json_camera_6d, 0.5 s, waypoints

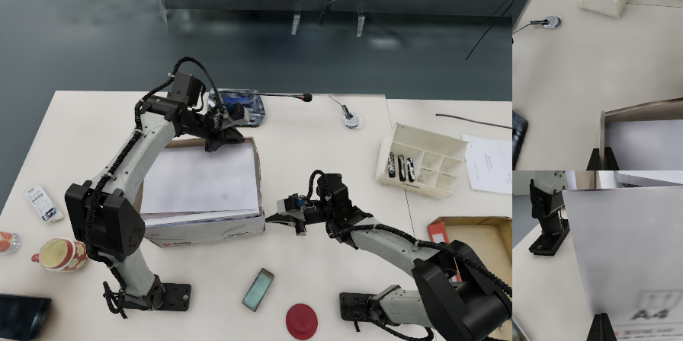R 37 134 702, -96 20 19, -10 -90 43, 0. L -45 -87 713, 80 20 57, 7 91 -41, 4. Camera 835, 0 -38 -92
{"right": {"position": [0.037, 0.134, 0.702], "rotation": [-0.254, -0.391, -0.885, -0.105, -0.898, 0.427], "gripper": 0.000}, "left": {"position": [-0.045, -0.087, 0.713], "rotation": [0.601, -0.362, -0.713, 0.067, 0.911, -0.406], "gripper": 0.004}}

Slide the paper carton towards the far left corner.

{"right": {"position": [0.011, 0.143, 0.690], "rotation": [-0.211, -0.342, -0.916, -0.168, -0.910, 0.379], "gripper": 0.000}, "left": {"position": [-0.033, -0.082, 0.709], "rotation": [0.580, -0.335, -0.742, 0.013, 0.915, -0.403], "gripper": 0.000}}
